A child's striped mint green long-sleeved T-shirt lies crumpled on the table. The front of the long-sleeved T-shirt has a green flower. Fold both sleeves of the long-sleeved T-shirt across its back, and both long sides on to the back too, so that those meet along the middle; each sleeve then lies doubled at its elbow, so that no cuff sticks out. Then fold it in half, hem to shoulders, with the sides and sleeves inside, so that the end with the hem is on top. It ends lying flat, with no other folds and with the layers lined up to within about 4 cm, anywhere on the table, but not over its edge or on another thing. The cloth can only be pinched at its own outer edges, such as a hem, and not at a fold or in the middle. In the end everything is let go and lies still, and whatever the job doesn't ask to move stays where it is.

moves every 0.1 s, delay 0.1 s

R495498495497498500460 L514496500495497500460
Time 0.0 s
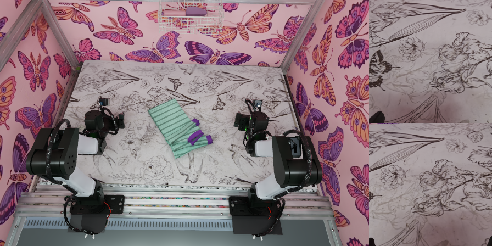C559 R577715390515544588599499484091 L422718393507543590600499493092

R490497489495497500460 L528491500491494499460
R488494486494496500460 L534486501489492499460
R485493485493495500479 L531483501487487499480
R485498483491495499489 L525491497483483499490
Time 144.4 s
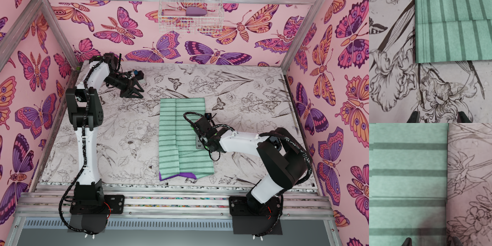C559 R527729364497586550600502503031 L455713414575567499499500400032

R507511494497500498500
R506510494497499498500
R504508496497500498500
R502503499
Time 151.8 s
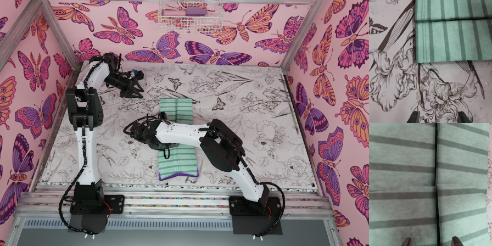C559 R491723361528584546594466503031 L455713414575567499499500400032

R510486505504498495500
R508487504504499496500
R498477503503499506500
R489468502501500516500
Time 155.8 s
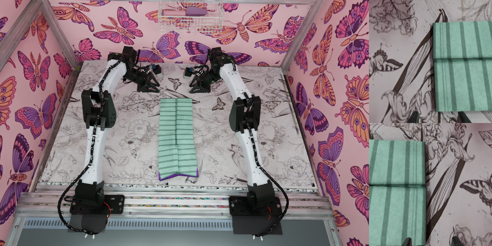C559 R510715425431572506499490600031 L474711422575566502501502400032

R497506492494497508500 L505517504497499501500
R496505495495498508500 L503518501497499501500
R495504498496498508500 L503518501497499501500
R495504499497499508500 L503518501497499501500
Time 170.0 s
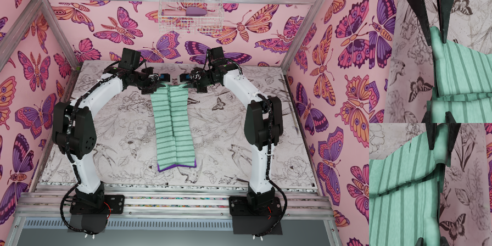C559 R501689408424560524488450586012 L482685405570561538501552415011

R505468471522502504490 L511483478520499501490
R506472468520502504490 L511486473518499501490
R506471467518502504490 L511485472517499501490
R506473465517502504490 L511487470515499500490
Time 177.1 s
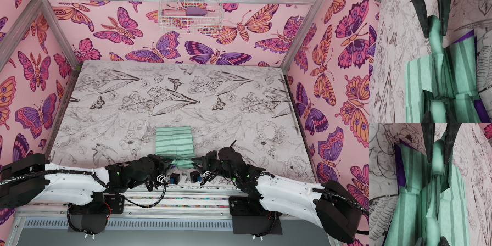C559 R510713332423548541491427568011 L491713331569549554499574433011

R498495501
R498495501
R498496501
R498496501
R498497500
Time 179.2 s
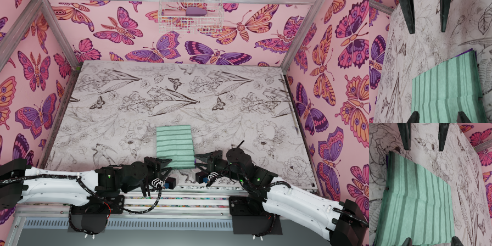C559 R513704330420544542494426567031 L489704326574543552503575434032

R536508521477510496500 L461510518481491502500
R532498521477509502500 L464504518478493498500
R518498510482502503500 L477507509482498499500
R515500507482500504500 L480508505480501498500
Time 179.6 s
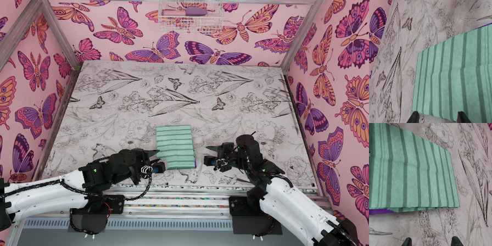C559 R526704341430553547509441580031 L476701337566548558518564426032

R516498509481501505500 L480508504479502496500
R515496510485502504500 L483504505482501496500
R516493513485503505500 L484499505482502494500
R517494513483503506500 L485499504481504493500
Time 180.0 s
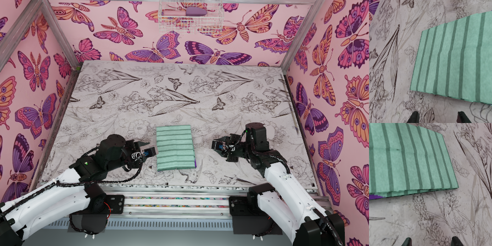C559 R531704346429557542516455588031 L469701341566554552524550417032

R516494512486503506500 L486501504484503494500
R517495514484504506500 L486500504483503493500
R518496513482504507500 L487499503481505492500
R514494510486503506500 L488498504484504493500
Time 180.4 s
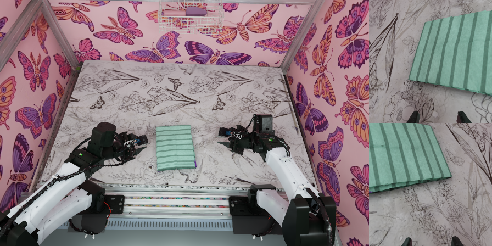C559 R539702354430560540527470592031 L461700348565559548533534412032

R515494512486504506500 L488497504485504492500
R513495507485504506500 L491499499486505492500
R514496510484505506500 L488496502486503492500
R511497504487503505500 L494496499490504493500
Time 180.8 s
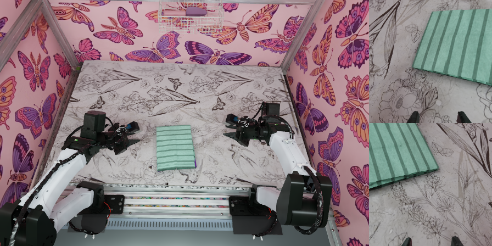C559 R544700361431561539534481592031 L456699353566562543538521410032

R507498500488502505500 L497499497490504493500
R506499499489502505500 L497500495491504494500
R507499501489502505500 L495499498491503494500
R506499501490502505500 L496498498493503495500
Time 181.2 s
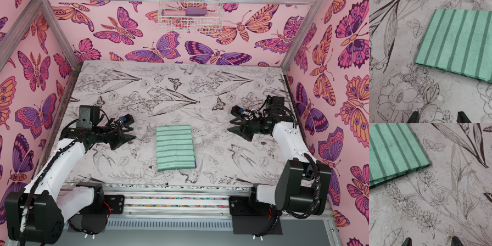C559 R548698365431562537540490591031 L452698356568563538541511409032

R505499499491502504500 L498499497493503495500
R504499498492501504500 L498500496494503495500
R504499498492501504500 L498500497494502494500
R504499500491502505500 L498500497494502494500
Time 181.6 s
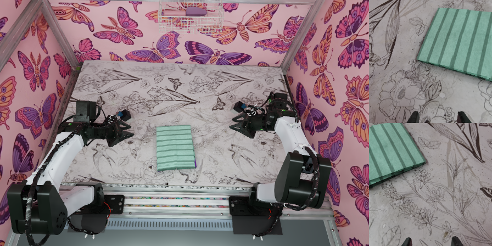C559 R551698367431563536542495590031 L450697357569563536542506409032

R502499498492501504500 L499499497494502495500
R500500495493501504500 L501499496496503496500
R499500494494500504500 L503500494497503496500
R499501493495500504500 L504501493497503496500
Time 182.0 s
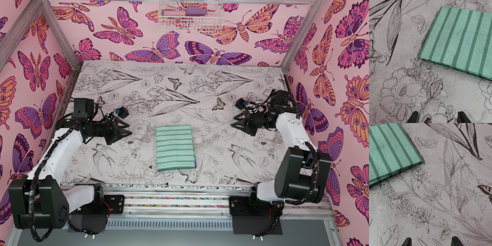C559 R551697368431563535543497590031 L449697358569564535543503410032

R499501494495500504500 L504501493497503496500
R499500494495500503500 L503502493497503496500
R499500495496500503500 L503502495498503497500
R499500496498499502500 L502502496498502498500
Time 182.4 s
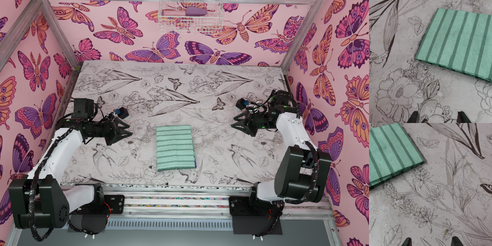C559 R551697367430563534544501590031 L450697357571563533541501409032

R499500498 L502501498
hold
hold
hold
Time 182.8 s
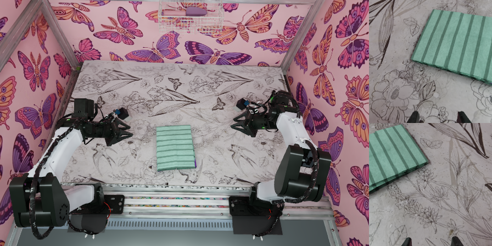C559 R551698366429562532544503590031 L450697356572562531540499408032

hold
hold
hold
hold
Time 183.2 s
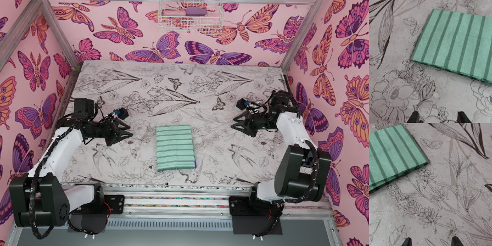C559 R551697366429562532543502590031 L450697356572562531540499408032

hold
hold
hold
hold
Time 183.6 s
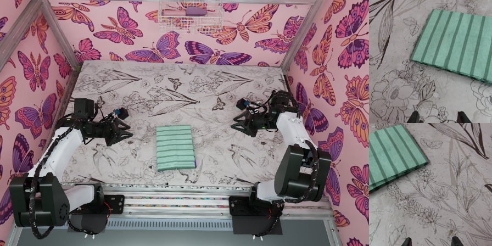C559 R551697366429562532543502590031 L450697356572562531540499408032

hold
hold
hold
hold
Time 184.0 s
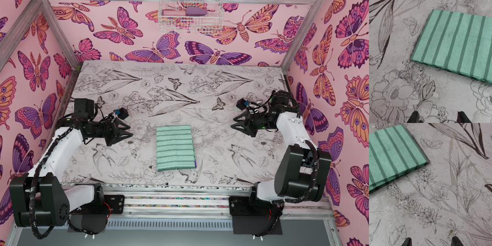C559 R551697366429562532543502590031 L450697356572562531540499408032

done
